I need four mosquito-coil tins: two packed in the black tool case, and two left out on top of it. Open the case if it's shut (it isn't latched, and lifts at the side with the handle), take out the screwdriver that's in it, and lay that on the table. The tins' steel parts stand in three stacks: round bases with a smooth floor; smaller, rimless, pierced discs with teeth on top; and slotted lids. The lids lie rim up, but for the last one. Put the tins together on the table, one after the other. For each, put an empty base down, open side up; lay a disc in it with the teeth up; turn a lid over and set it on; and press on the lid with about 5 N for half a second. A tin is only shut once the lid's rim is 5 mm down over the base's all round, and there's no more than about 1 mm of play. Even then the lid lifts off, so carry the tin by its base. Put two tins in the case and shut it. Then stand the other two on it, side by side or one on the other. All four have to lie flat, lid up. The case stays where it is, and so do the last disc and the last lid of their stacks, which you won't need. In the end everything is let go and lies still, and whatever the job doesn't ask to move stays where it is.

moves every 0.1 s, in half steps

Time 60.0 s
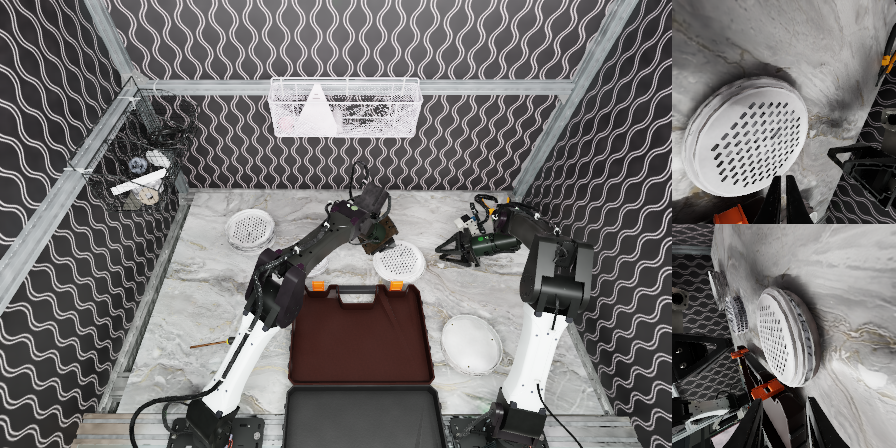C550 R568703391416553513552584489034 L537697395560577521572437528008

R502500504
hold
hold
hold
R494512504500500500512 L500530496
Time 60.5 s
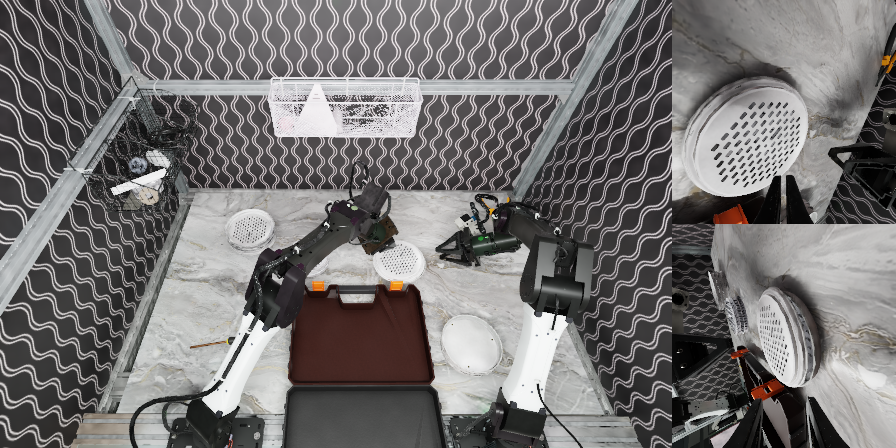C550 R568702391417554513553584489037 L536698395560578521572437528008

R488524509500500500512 L500558496
R483534511498500500517 L502566496
R479546511496502500510 L508542504506502496500
R474554506494500502509 L515516513512502493500
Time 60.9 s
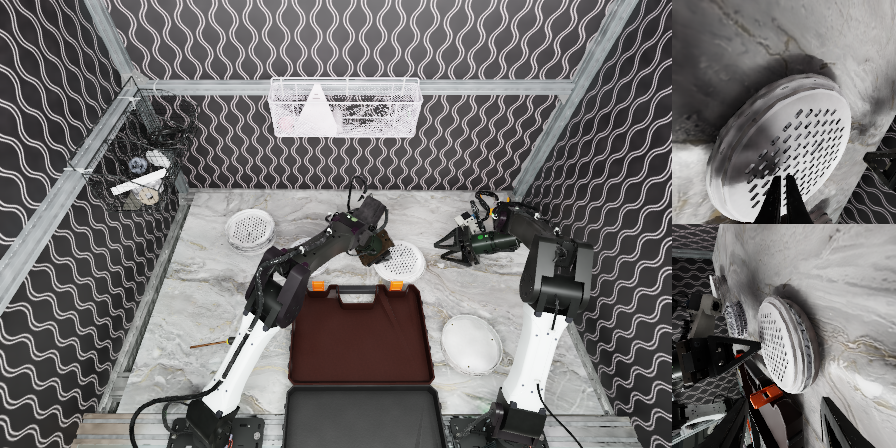C550 R568703393417554516553584492056 L535710392557580517574440530008

R470562502492500502500 L515508515512500493500
R472566496490500503500 L513508511510500493500
R474568494488500503500 L511512509508500496500
R470560494490500503500 L514510507506500496500
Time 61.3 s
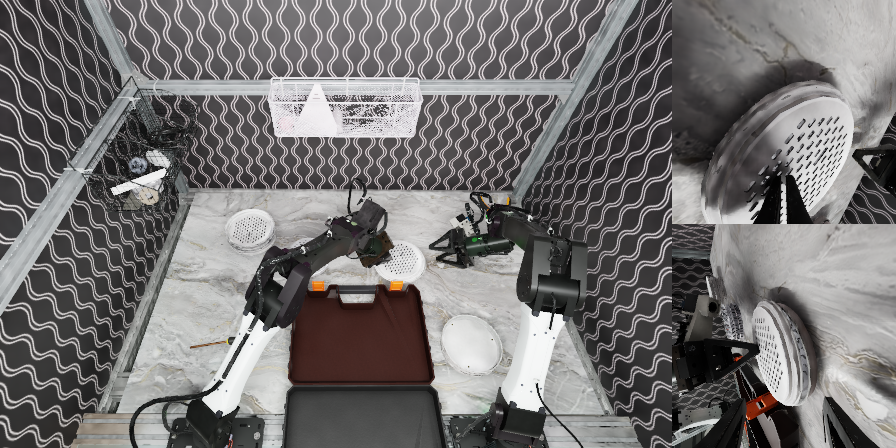C550 R566707394417554516553584492059 L535711394559578520573438528007

R466550494490500503500 L518508505
R461544492490498503500 L520510503
R459538492490498503500 L520512503
R459536492490500501500 L522514503
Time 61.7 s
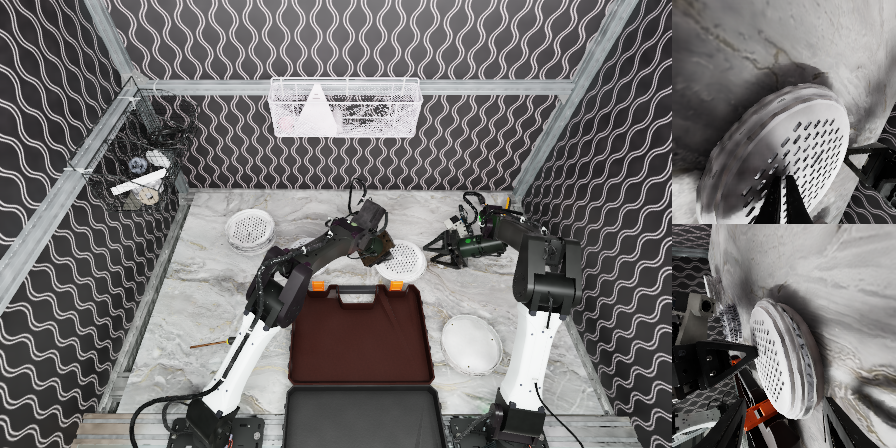C550 R562709394417554515553584492059 L537711395560577521572436527007

R461536492490500501500 L524516499
R469532492490500501500 L526518496
R480524495494500500500 L524522495
R484524493494500502500 L526524492
